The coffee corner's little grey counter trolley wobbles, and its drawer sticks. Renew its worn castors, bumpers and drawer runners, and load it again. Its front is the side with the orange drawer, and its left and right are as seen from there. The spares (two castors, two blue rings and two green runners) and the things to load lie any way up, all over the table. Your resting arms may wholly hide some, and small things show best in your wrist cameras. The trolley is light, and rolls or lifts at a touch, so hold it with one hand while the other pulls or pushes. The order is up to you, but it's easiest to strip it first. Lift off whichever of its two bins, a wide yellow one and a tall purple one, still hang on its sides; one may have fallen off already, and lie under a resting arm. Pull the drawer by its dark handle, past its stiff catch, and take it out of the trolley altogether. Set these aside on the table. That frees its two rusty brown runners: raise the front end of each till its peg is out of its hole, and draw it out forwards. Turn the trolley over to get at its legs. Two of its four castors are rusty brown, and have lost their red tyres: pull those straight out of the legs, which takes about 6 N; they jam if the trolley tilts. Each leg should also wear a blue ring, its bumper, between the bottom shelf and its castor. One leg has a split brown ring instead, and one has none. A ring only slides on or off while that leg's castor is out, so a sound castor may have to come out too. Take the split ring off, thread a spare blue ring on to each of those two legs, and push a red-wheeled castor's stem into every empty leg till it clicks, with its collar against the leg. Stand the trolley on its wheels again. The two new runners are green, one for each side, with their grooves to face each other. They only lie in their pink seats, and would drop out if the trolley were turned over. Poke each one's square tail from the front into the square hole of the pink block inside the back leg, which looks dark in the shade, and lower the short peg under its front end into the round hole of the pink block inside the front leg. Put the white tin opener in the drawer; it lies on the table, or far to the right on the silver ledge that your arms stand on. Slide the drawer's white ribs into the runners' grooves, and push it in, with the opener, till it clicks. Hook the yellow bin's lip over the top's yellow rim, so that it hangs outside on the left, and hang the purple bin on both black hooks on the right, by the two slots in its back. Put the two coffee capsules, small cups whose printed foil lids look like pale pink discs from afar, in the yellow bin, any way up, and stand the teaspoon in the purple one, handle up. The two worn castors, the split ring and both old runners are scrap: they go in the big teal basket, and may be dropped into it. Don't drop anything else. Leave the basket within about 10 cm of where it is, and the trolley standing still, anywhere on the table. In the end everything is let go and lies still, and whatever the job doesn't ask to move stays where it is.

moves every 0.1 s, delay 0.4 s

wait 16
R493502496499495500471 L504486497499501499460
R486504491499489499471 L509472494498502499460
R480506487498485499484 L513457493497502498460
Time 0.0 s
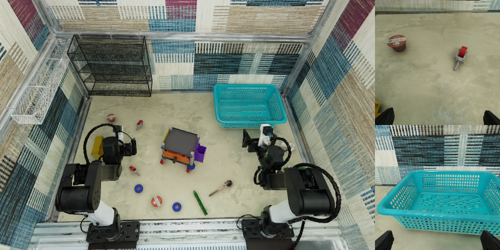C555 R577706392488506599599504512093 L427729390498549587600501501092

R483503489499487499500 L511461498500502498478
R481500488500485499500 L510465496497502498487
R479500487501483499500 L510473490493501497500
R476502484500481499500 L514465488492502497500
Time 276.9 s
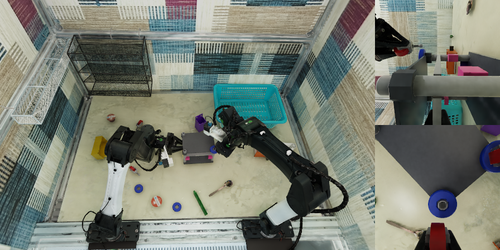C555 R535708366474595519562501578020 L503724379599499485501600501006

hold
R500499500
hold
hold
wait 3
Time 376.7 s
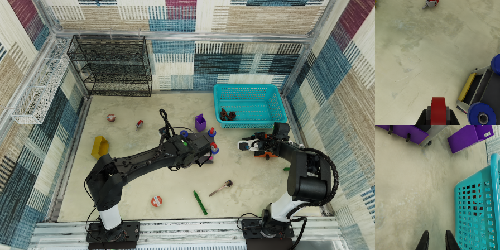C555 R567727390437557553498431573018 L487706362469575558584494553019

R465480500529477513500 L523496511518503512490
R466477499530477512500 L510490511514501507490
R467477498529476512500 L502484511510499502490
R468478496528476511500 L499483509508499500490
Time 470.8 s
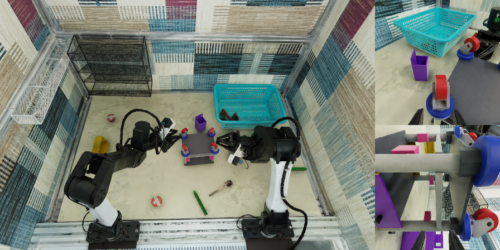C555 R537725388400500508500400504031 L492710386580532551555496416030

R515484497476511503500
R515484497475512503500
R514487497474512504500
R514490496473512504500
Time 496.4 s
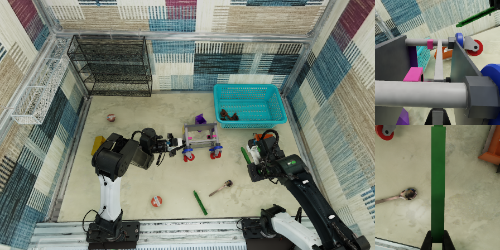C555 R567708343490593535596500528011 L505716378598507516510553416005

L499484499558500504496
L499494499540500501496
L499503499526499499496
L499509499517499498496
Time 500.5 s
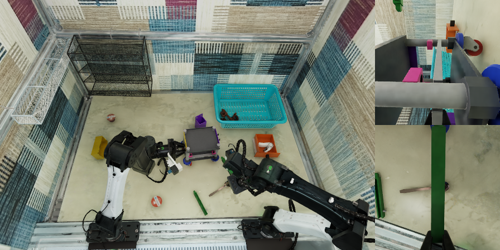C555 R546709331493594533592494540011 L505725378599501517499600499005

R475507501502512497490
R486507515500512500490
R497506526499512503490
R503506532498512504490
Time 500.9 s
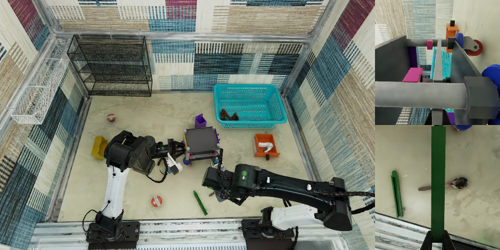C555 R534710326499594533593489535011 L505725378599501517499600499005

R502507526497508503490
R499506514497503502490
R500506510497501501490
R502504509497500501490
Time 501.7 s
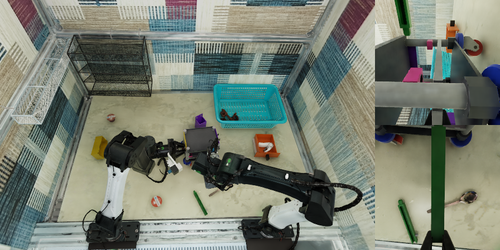C555 R529713338499595531598496517011 L505725378599501517499600498005

R504506506497500499490
R504505505497500499490
R503504502
R503503500
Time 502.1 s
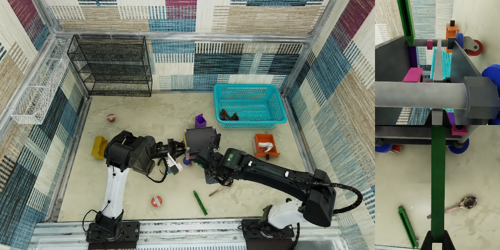C555 R530714341497595530599498515011 L505725378599501517499600498005

R502503499
R503503498
R503503498
R503503498
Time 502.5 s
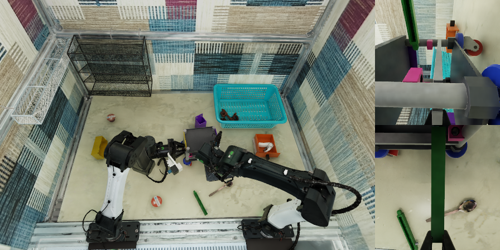C555 R530714343497596529599499514011 L505725378599501517499600498005

R503502498
R503502498
R503501499
R503501499
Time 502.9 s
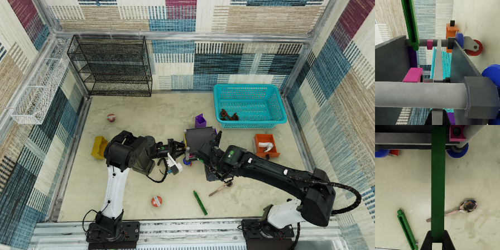C555 R530715343497596529599499515011 L505725378599501517499600498005

R502501499
hold
hold
hold
hold
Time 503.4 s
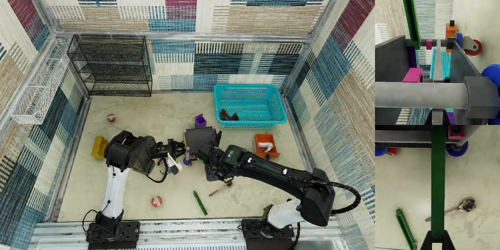C555 R531715343498596528599498515011 L505725378598501517499600498005

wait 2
R501498511499501501490
R503497521498502502490
R503495531497502502490
R500493532497501503490
R496494522498498503490
R496496517498497502490
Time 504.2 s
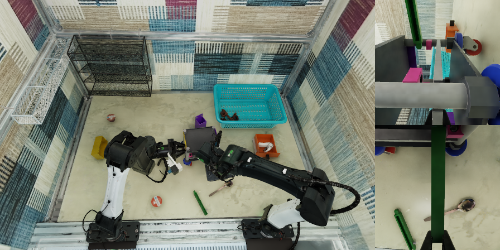C555 R532716345499597526599498513011 L505725378598501517499600498005

R496497515499497501490
R496497517
R497497515499499501490
R497497512
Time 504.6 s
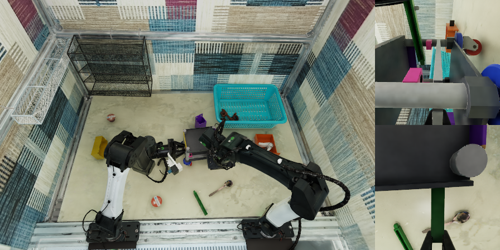C555 R533715353498597523599499511011 L505725378598501517499600498005

R496497511
R497498510
R497498510
R497498511
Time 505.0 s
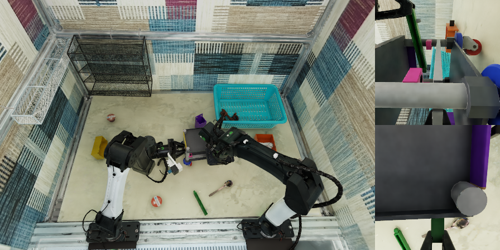C555 R532715358498598521599499511011 L505725378598501517499600498005

R497497509
R497497506
R497496504
R497496503
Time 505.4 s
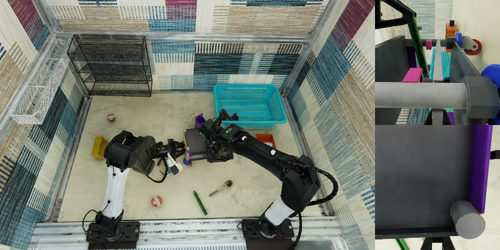C555 R532715361498598521599499511011 L505725378598501517499600498005

R497496504
R497496503
R497497503
R498498502
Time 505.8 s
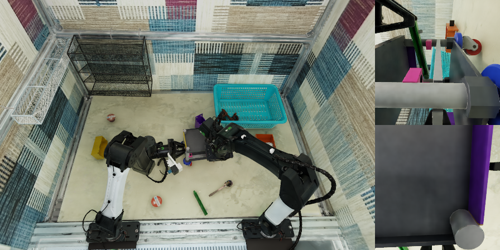C555 R532715361498598520599499512011 L505725378598501517499600498005

hold
hold
R499499504
R499499506
R499499505
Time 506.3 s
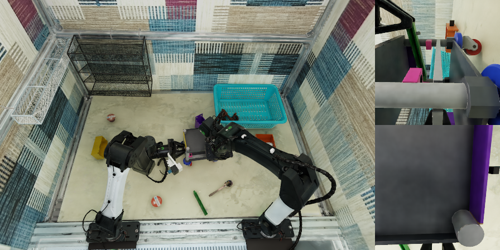C555 R531714362497598521599500512011 L505725378598501517499600498005

R499500503
R499501502
R499501504
R499502506
R499501507
R499502506501498500490
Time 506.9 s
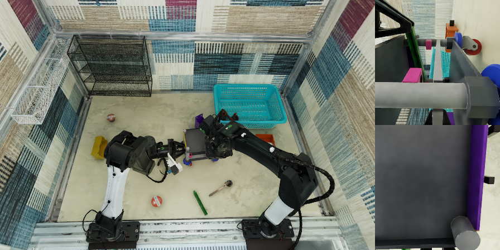C555 R531714363497598521599501512011 L505725378598501517499600498005

R499502507502498500490
R500503507502497500490
R500503509503498501490
R500503508503499501490
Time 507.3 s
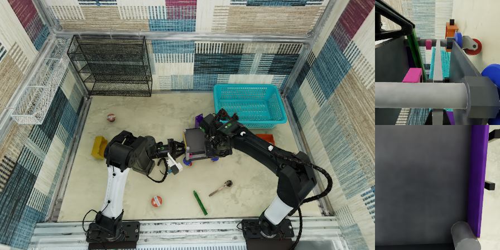C555 R531715365497598521599500512011 L505725378598501518499600498005

R500503507
R500503506 L500499498
R500503506 L500499498
R500504506 L501499498
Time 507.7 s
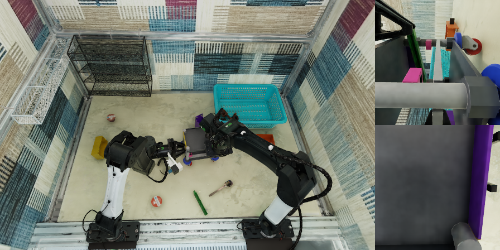C555 R531714365496598521599501515011 L505725378598502519499600497005

R500504505 L501499498
R501503504 L501499497
R502502503 L502499497
R501501502 L502499496
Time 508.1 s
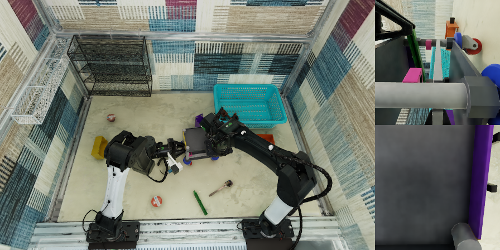C555 R531714366495598521599501515011 L505725379598502520499600497005

R501501502 L502500496
R501500502 L502499496
R501500502 L502499496
R501499502 L502499497
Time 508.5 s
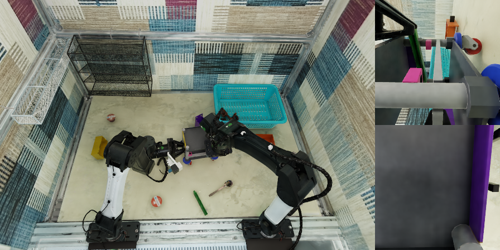C555 R531715366495597522599502515011 L504725379598502520499600497005

R501500502 L502499497
R501499502 L502500497
R501500502 L502500497
R501499502 L501499497
R501499502 L501499497
R500498499500500499490 L501500497
R499496496 L501500497
R499494494499499498490 L501500497
R498492493 L501500497
R499492490 L501500497
R499492490 L501499498
R499492494
R499492497
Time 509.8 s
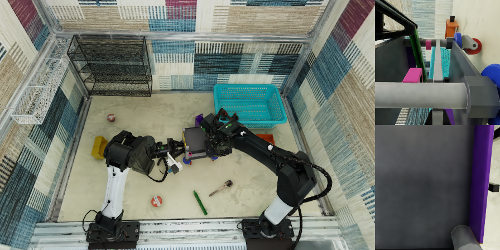C555 R531715366496597522599500516011 L504725379598502520499600497005

R499493499
R498493501
R498493501
R498493501
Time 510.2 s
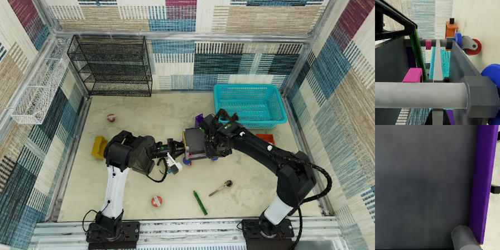C555 R531716365497597522599499516011 L505725378598502519499600498005

R498493503
R498493505
R497494507
R497495509
R497495510501500503490
R497496510502500503490
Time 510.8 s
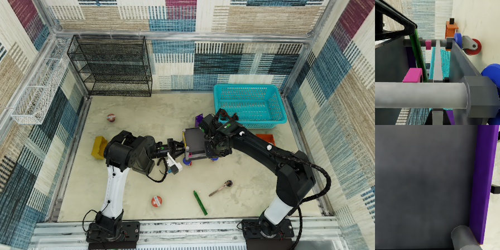C555 R531715365498598521599498516011 L505725378598502519499600497005

R497497511502499503490
R497498512503499503490
R496498511503499503490
R495497510503500503490
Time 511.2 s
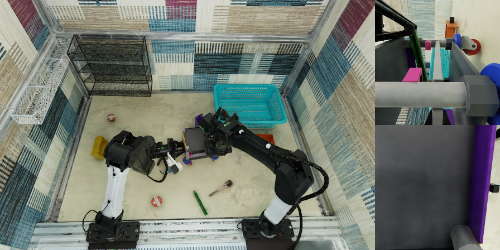C555 R532715366499598520599498517011 L505725379598502520499600497005

R495497510503500503490
R495497509503500503490
R495497509503500503490
R495497508503501503490
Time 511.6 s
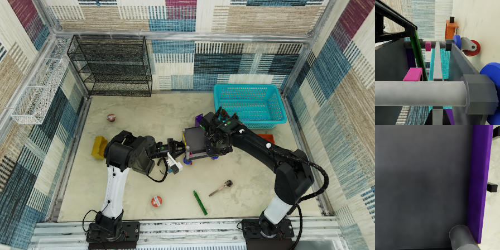C555 R532715367499598520598498518011 L505725379598502520499600497005

R495497508502501503490
R494497505502500503490
R494497503
R494497502
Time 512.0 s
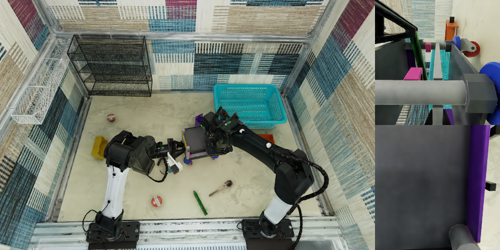C555 R532715368498598521598498518011 L505725379598502520499600497005

R494498502
R495498502
R495498501
R495498501
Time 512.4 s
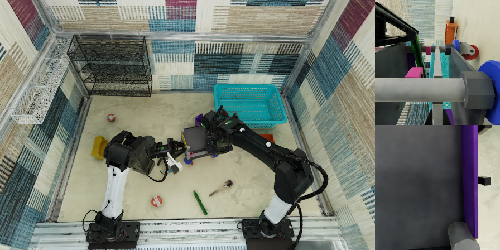C555 R532715369498598522599498517011 L504725379598502520499600497005

R495498501
R496498501
R496498500
R497498500
R498498499
R498498500
R498499499
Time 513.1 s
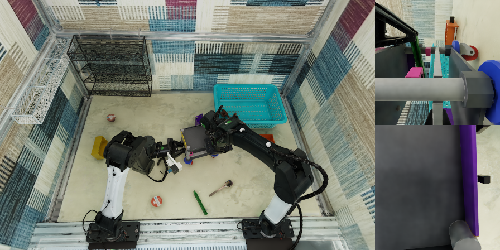C555 R532715369497597523599499517011 L504725379598502520499600497005

R498499500
R499499500
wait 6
R499496498500497500490
R498493497499493500490
R497490497499490500490
R497488496499488499490
R498489493499490499490
R501491491499493498490
R502493494500495498490
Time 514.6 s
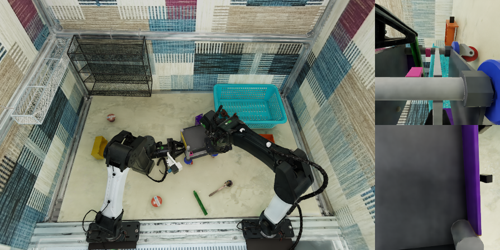C555 R531715369495597522598500520011 L504725379598502519499600497005

R503494497500496498490
R502494499500496498490
R502494501500496498490 L501500502
R502494500500497498490 L501500502
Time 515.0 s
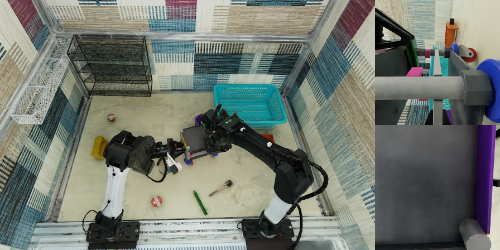C555 R530714369493597522597501525011 L504725378598502518499600497005

R502495500499497498490 L501500502
R502497501499497497490 L500500503
R503498503499497497490 L500500503
R502500504499498497490 L500500503
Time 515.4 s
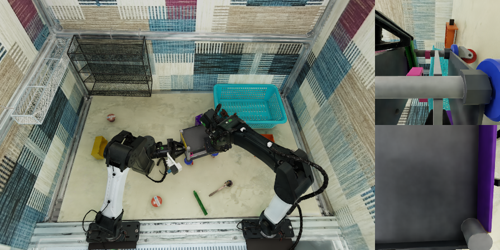C555 R529713369492597522597502526011 L504725378598502518499600497005

R502502505499498497490 L500500503
R503504507499498497490 L500500503
R503505508500498497490 L500500503
R503505509500497497490 L500500502
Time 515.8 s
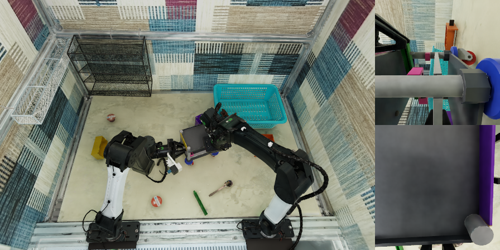C555 R529712370491597522596502527011 L505725378598502518499600497005

R503506510501497497490 L500500502
R503506509500498497490 L500500502
R503506508
R503506506
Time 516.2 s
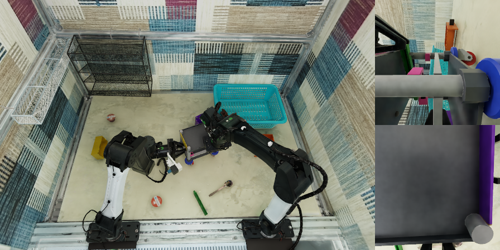C555 R529712370491597522596502529011 L505725378598502518499600497005

R503506505
R502506504500499497490
R502505503
R502505501
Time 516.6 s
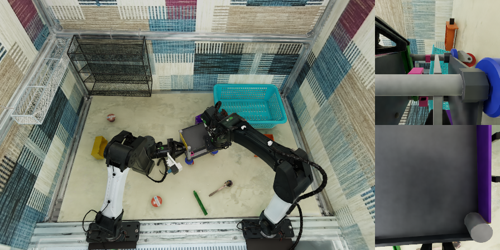C555 R529712372491597523596502529011 L504725378598502519499600497005

R502505499
R501504498
R501504497
R501504496
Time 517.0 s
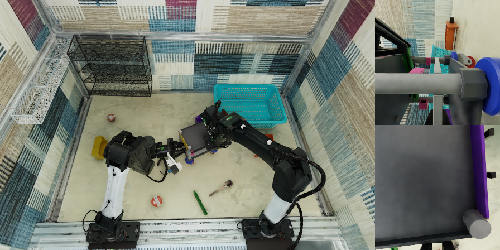C555 R529712373492597524595501530011 L504725379598502519499600497005

R501504495497499499490
R502503494497499499490
R502503494497499499490
R502502494
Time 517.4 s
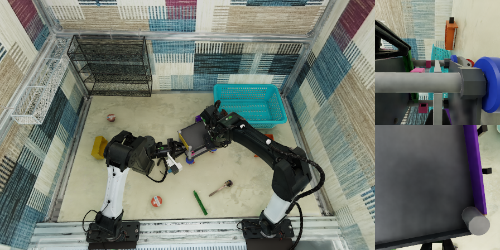C555 R529712374492596525595500530011 L504725378598502519499600498005

R502502494
R502502494
R502502495
R502502495
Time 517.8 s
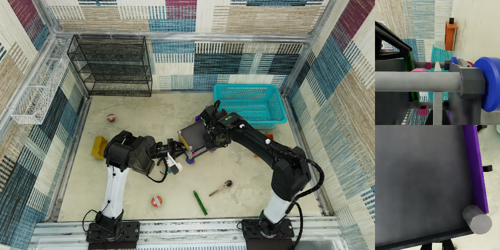C555 R529713374493596525595499530011 L505725378598502519499600498005

R502501496
R502501497 L499499502
R501501498 L499499503
R501501498 L499499503
L499499503
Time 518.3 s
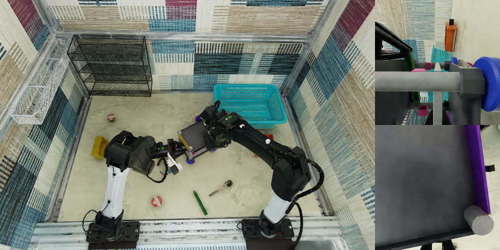C555 R529713374493597524595500531011 L505725378598502518499600498005

L499499503
R504501500500495500490 L499499503
R506502501500488500490 L499499503
R508502501500483500490 L499499503
R510503502500480499490 L499499503
R510502498501485499490 L499499503
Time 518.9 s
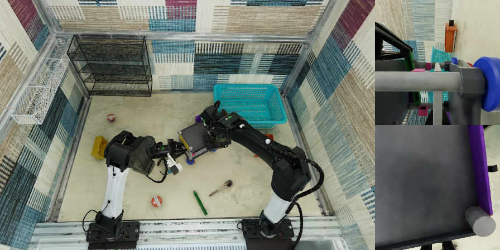C555 R529713373492597523595500532011 L505725378598502518499600498005

R509501495501491499490 L498499503
R507500496502496498490 L498500504
R506497499 L498500504
R505496501 L498500504
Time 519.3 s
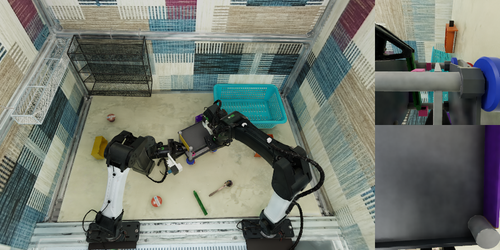C555 R530714374487597519588503547011 L505725377599502517499600497005

R504497503 L498500504
R504496502 L498500504
R504496502 L498500504
R503497504 L498500504
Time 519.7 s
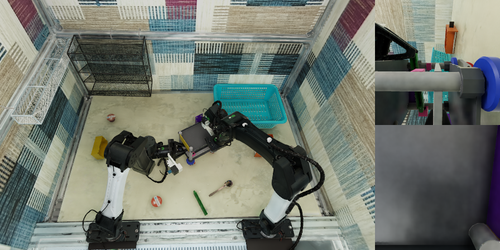C555 R531715374487597519587502550011 L505725377599502517499600497005

R502497506 L498500504
R501497507 L498500504
R500498509 L498500503
R501498508 L499500502
R501499508502499500490
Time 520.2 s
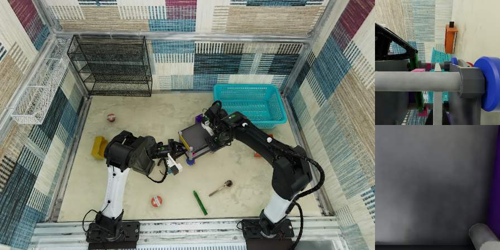C555 R531715374487597519586502550011 L505725377599502517499600497005

R502499508
R501500509503498500490
R501499508 L501500498
R501499507 L501500498
